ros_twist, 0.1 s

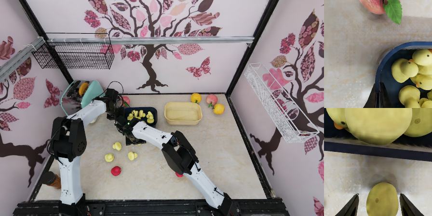R 344 88 22, 26 4 -96, 13 -99 0, 64. L 501 205 51, 34 -10 -93, 2 -99 12, 6. Camera -64 -53 796, 65 -1 -76, -2 -100 0

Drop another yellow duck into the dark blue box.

right_twist: {linear: {x: -0.002, y: 0.000, z: 0.007}, angular: {x: 0.00, y: -0.03, z: 0.01}}
right_gripper: {position: 0.064}
left_twist: {linear: {x: 0.000, y: 0.000, z: 0.000}, angular: {x: 0.00, y: 0.00, z: 0.00}}
left_gripper: {position: 0.000}
